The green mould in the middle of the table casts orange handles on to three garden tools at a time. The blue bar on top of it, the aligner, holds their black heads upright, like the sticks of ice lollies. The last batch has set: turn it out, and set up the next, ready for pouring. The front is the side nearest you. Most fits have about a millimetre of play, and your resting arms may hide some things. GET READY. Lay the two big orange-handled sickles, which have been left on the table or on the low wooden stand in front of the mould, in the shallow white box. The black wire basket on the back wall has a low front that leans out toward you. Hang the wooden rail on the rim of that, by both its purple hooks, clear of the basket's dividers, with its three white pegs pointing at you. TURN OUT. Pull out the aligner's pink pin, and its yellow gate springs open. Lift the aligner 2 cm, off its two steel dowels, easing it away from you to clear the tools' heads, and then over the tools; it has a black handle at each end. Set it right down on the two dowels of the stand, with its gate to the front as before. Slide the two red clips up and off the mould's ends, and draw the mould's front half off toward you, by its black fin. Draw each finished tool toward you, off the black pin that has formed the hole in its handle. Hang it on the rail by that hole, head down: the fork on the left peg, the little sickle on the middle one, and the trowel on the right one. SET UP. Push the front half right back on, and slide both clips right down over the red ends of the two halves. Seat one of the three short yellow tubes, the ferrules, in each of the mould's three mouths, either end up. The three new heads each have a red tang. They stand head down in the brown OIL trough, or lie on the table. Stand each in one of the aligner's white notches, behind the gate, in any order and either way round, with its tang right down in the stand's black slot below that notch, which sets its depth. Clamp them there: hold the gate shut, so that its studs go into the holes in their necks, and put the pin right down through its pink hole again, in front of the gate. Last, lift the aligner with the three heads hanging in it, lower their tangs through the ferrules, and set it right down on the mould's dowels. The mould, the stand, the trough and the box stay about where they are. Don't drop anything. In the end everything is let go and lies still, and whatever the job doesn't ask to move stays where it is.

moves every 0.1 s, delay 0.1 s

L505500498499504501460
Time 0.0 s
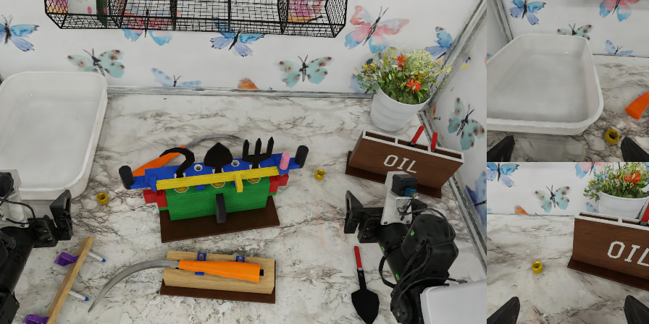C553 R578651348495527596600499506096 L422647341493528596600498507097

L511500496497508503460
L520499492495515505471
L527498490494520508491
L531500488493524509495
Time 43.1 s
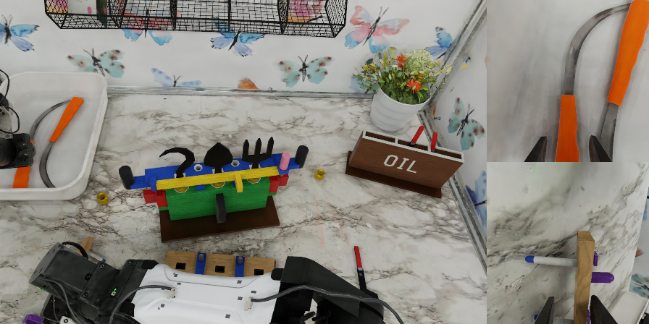C553 R438665292435576507425435515034 L394665380490578562598499518039

R493495498500500504500 L500464500
R493493499500500504500 L500466498
R494494499500500503500 L500475498
R495494498 L500479497
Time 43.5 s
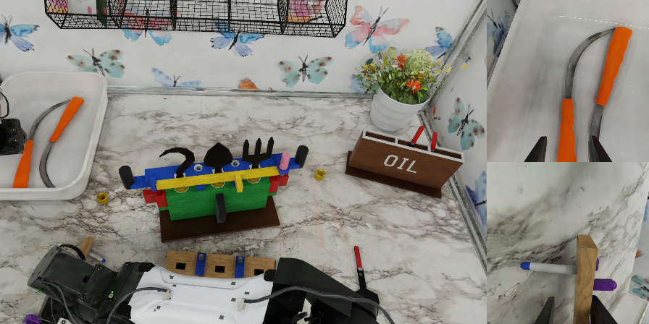C553 R436666292434575507426434514034 L394654380489576564598499518039

R496496498 L501484497
R497497498 L501484498
R497497498 L500482500
R497497498 L500482501
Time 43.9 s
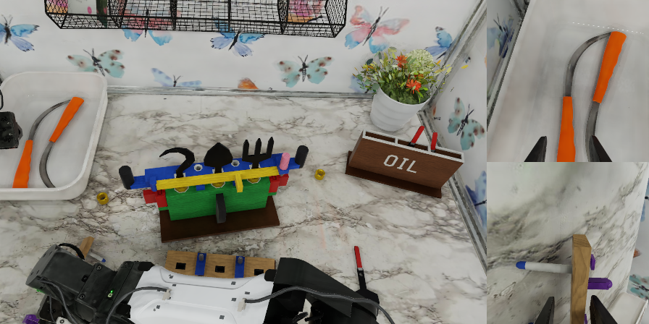C553 R436665292434575507426434514034 L394650379490578562598499518039

R497497498 L500484501
R497497498 L500486500
R497497498 L500486501
R497498498 L500486501
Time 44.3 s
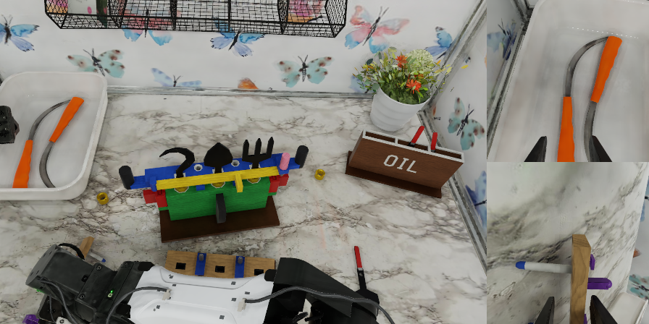C553 R436665292434575507427434514034 L394646378490578562598499518039

R498498498 L499487502
R498499498 L499490502
L499492503
L500494503
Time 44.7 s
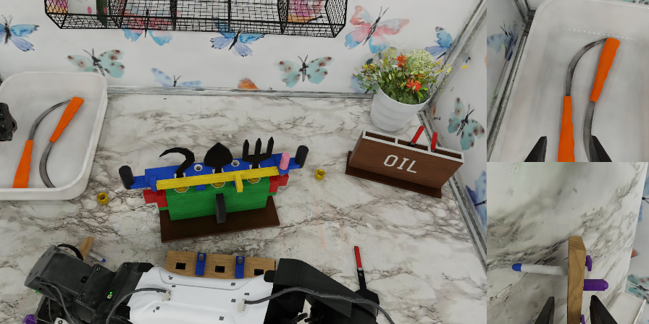C553 R435665292433574507427433514034 L394644378490578562598499518039

L500494504
L500494504
L500494504
L500494504
L500494504
L500494503
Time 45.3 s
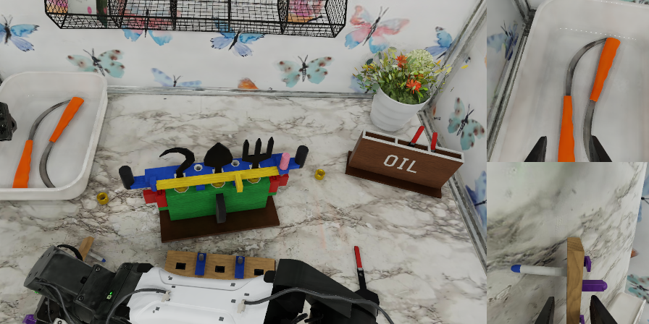C553 R435665292433574507427433514034 L394644378490578562598499518039

L500498502
hold
hold
hold
R501500500500500500466
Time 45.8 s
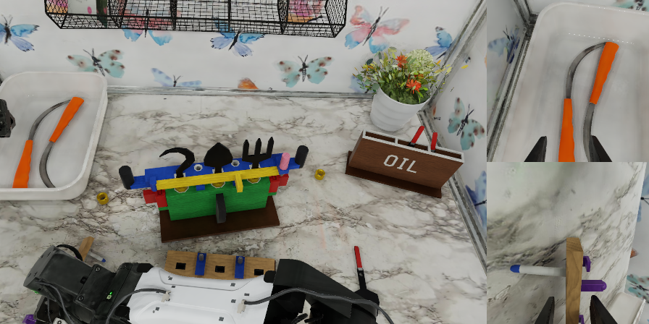C553 R435665292433574507428433514034 L394642379489577563598499518039

R501500500500500500466
R501500500500500500486
R501501500500500500491
R501501500500500500491
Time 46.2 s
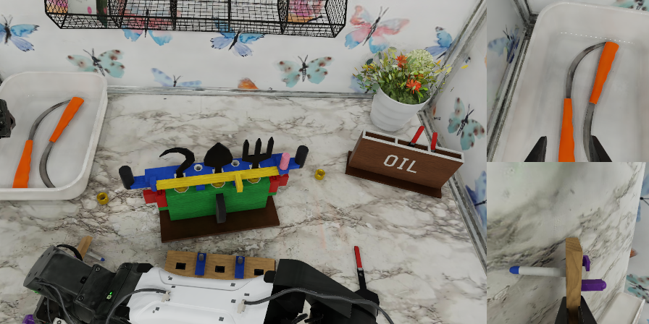C553 R435665292433574507428432514010 L394642379489577563598499518039

R501501500500500500491
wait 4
R505490500
R508479499
R512465500499501501491
R516452501498501502491
R518439504494503507491
R518432505490504511491
R517444507490505510491
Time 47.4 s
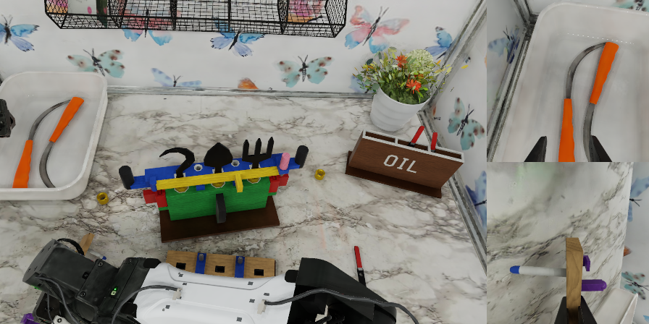C553 R438656291431572506429431517010 L394642379489577563598499518039

R517449510488506512491
R517451508485506513491
R514460504488504511491
R511449507488505515491
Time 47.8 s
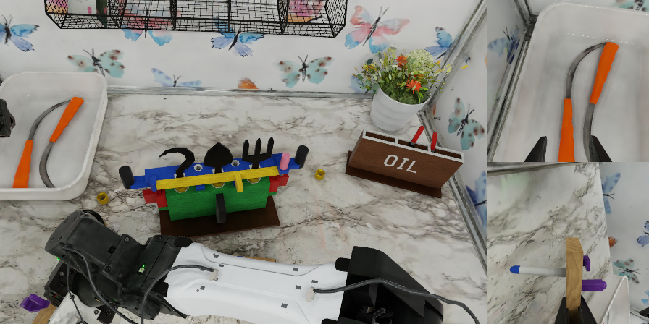C553 R443645294426567502437429530010 L394642379489577563598499518039

R511441508487506518491
R510448506489505515491
R510443509489505517491
R510440510488506518491
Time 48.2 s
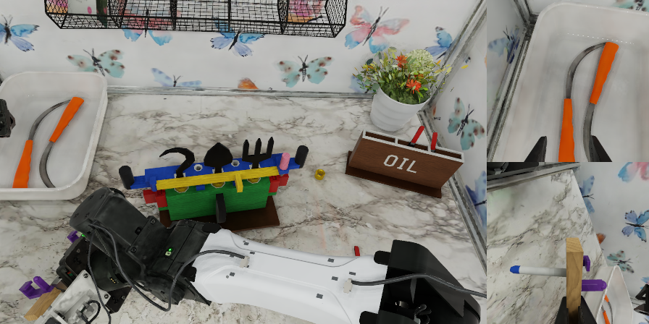C553 R446636296419559499447427543010 L394642379489577563598499518039

R510449507489505515491
R512444510489505516491
R512440511488505517491
R512446510490504515491
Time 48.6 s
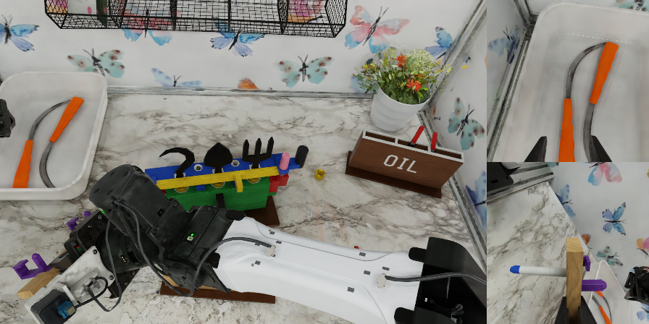C553 R448626299413549498458428555010 L394642379489577563598499518039

R513443512489505516491
R513441512489505517491
R513445510489505516491
R514441513489506517491 L506496494503502500517
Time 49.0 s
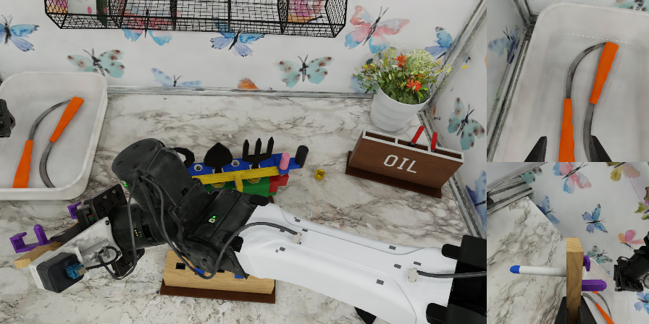C553 R450615304408538499470431566010 L394642379489577563598499518039

R515439514488506517491 L512492488507504501517
R514444513490505516491 L513491486508505501509
R515445514490505516491 L520477480514508501500
R516444515489506518491 L525462481521510502500
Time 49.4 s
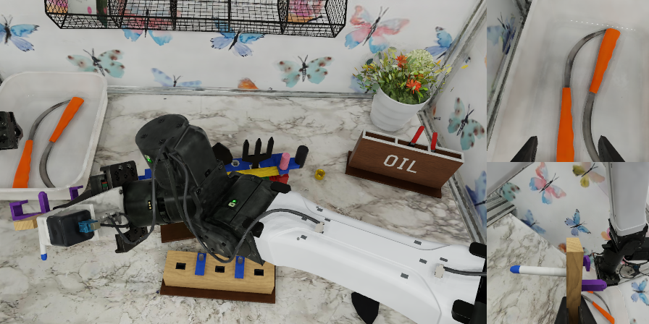C553 R453605309404528501483438576010 L396646374490578562599499517056

R515448512491505516491 L525461483520510502500
R516449513491506517491 L527459484522512503500
R517452514490506518491 L530461485523513503500
R516458512491506516491 L529470483520512502500
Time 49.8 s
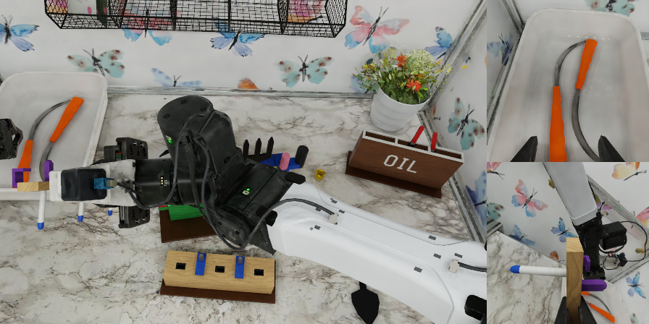C553 R455597314402517504494446584010 L401638367494567574600498509056

R517460514490506517491 L531468481521513502500
R518460515490507518491 L531464481523513502500
R518461513492506517491 L529468482520512502500
R519462515492507518491 L531465480521513502500
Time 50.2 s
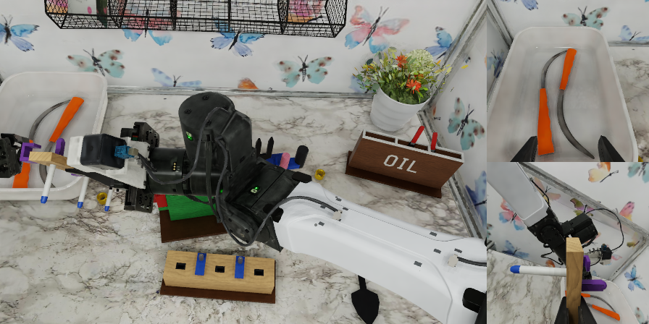C553 R457593319401508509505458591010 L409634359501556583600499499056

R520461516491508519491 L532464479522514502500
R519464514493507517491 L530471478520512502500
R520466516492508518491 L531469477520513502500
R520467519491510519491 L533468476522513502500
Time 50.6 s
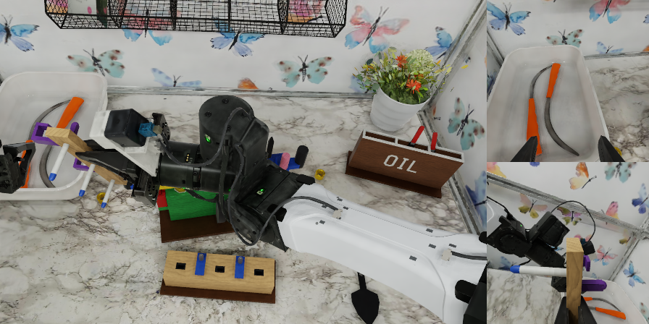C553 R460591323401498513513471595010 L417627353509542590599501490056

R519471518492510517491 L529471477519512502500
R519473520491510517491 L531470474520513502500
R520475522490511518491 L532468473521513502500
R519479521491510516491 L530474474519512502500
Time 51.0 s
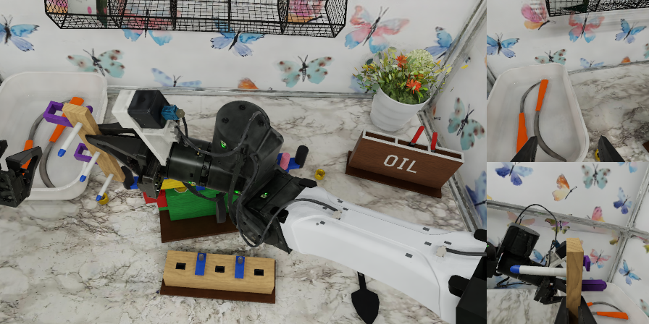C553 R463587327403488520522483596010 L424620346517528595598504481056

R519482523489510516491 L531473472520513502500
R519485525488510516491 L531472471520513502500
R517488524489510515491 L528476473518511502500
R517491525488511515491 L530474471519512502500
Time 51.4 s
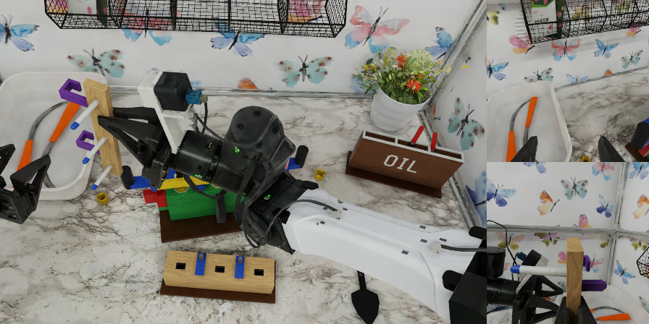C553 R467584332406478528529498596010 L432614338527513596595510472056

R518491526487511516491 L531474469520512502500
R517491524489510514491 L527479472517511501500
R515491519493508511491 L531477473517511501500
R513491514497507507491 L533477475517511501500
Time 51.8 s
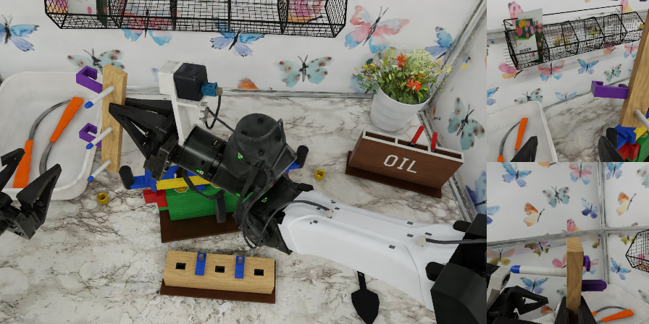C553 R469584337411473537534513593010 L440608331536498593592517465056

R510491510499506505491 L531481477515509501500
R509493508500505504491 L528485487512505500500
R508493508500505503491 L524488497509501500500
R508494507501505503491 L522490502507499499500
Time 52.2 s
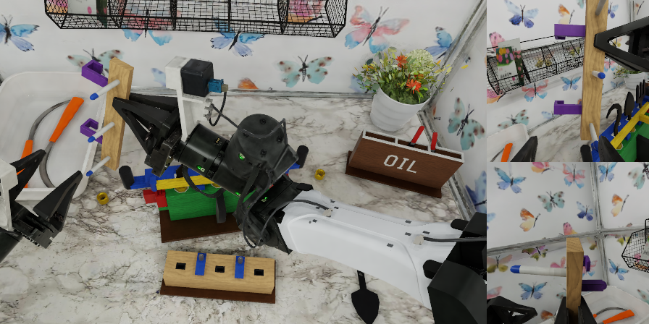C553 R470584338413471539536516592010 L452602326548488587587522456056

R508495507501505502491 L511492503505497499500
R508495507501504502491 L506488504505496499500
R507495507501504502491 L505485503506496499500
R507495507501504502491 L508481502507497499500
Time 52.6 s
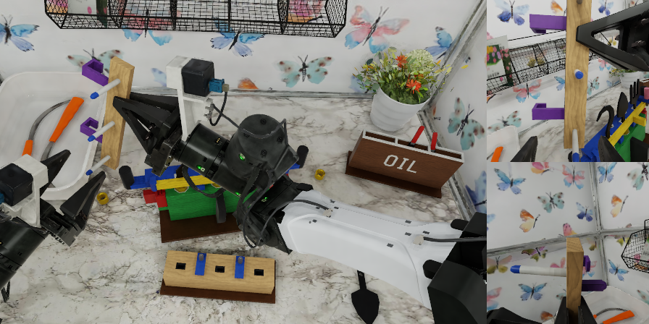C553 R470583338413471539536516592010 L458604328548490587586522455056

R507495507501504502491 L507484501507497499500
R507495507501504502491 L505485501506497499500
R507495507501504502491 L504485501506498498500
R507495506500504502491 L505484501506498498500
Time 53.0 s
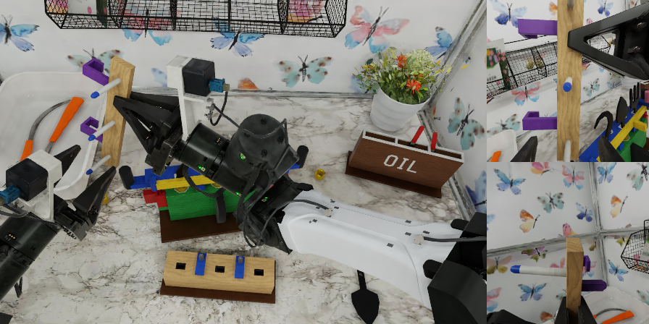C553 R470583339413470540536516592010 L461603329548489587586523455056

R505497504500503501491 L505484501506498498500
R503498502 L503485499506498498500
R502498500 L500485498506498498500
R502498500 L498485497506499498500
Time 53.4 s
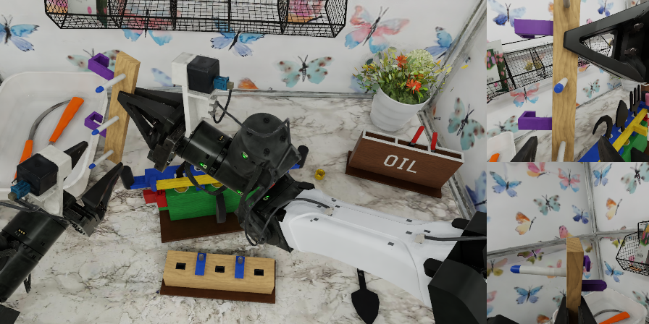C553 R471583340414470542538517591010 L463603331547489587587523456056

R502498500 L498486496506499499500
R502498500 L499486496505499499500
R502498500 L499487496505500499500
R502498500 L499487496505500498500
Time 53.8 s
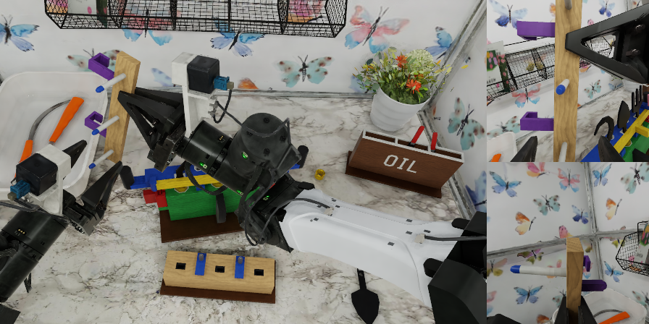C553 R471583340414470542538517591010 L463602331547488588587524457056

R501498500 L499489496505500498500
R501498499 L499489496505500499500
R501497499 L499489496505500499500
R501498499 L499489496504500499500
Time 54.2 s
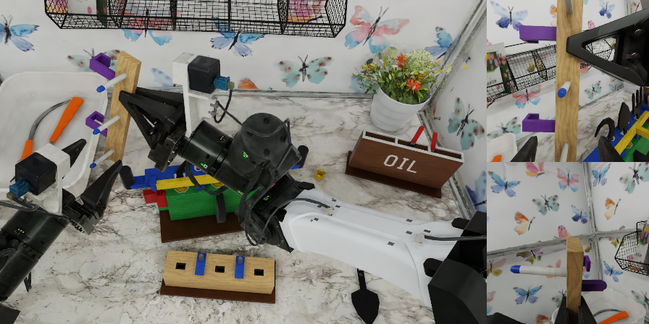C553 R472583340415470542539517591010 L463602331547488588587524457056

R501497499 L500489496504500499500
R501497499 L500489496504500498500
R501497499 L499490496504500499500
R500497499 L499490496504500499500
R500497498 L499490496504500499500
R500497498 L500490496504500499500
R500497498 L499490496504500499500
R500497498 L499490496504500499500
R500497498 L499490496504500499500
R500497498 L500490496504500499500
R500497498 L500490496504500499500
R500497499 L499491496504500499500
R501498499 L499491496504500498500
R501498499 L499490496504500498500
R500498499 L504485501501498500492
R500498499 L509479507497497502492
R500498499 L508481507497497502495
R501498499 L502492505497497502500
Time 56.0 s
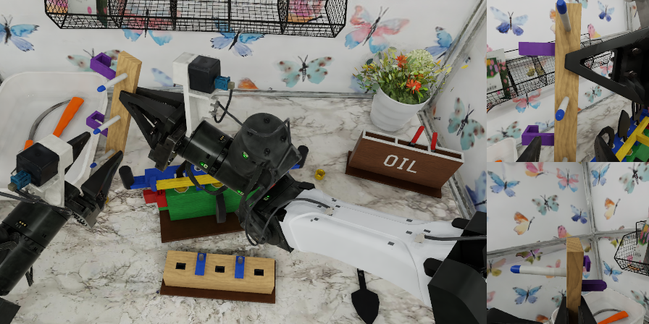C553 R472583340415470542539517591010 L465596332547487587587525457049

R501498499 L498509502496497502500
R500498499 L498513501496498502500
R500498498 L499508500
R500498499 L499507499
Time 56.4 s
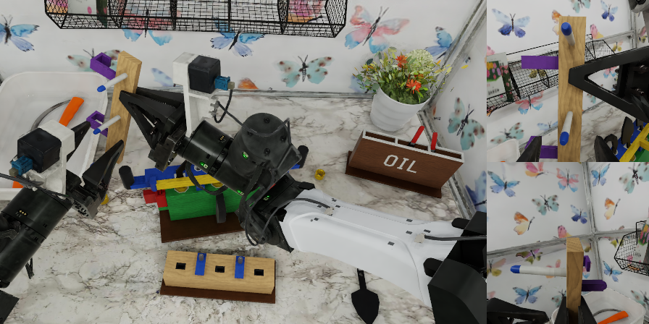C553 R472583340415470542539517591010 L465595333545489589588525459049

R501498499 L499506499
R501498499 L500505499
R501498499 L500505499
R500498499 L499505499
R500498499 L499505498
R500498499 L500504498
R501498499 L500504498
R501498499 L500504498
R500498499 L500504498
R500498499 L500504498
R500498499 L499504498
